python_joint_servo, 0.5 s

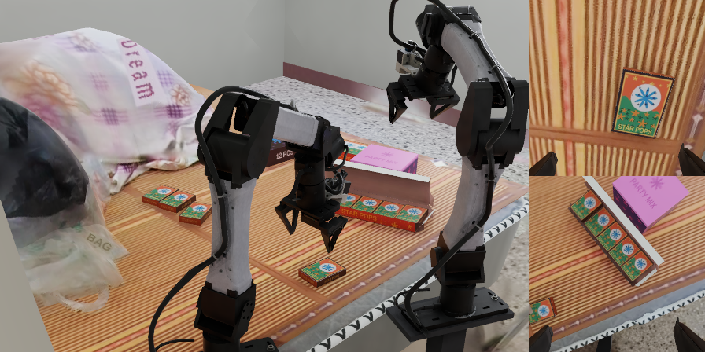R joints -13 78 98 -84 -6 -11, 278 -271 298, 47 1 -89, 1 -100 -1, 92. L joints -50 96 71 -57 -1 11, 214 -20 87, 11 -10 -99, -87 -48 -5, 92. Camera -914 468 783, 86 -30 -42, -33 -95 0
right.servo_j([-0.219, 1.358, 1.718, -1.467, -0.106, -0.191])
right.gripper.move(0.092)
left.servo_j([-0.879, 1.669, 1.241, -1.003, -0.016, 0.198])
left.gripper.move(0.092)

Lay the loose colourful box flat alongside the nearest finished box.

left.servo_j([-0.892, 1.743, 1.182, -0.894, 0.055, 0.342])
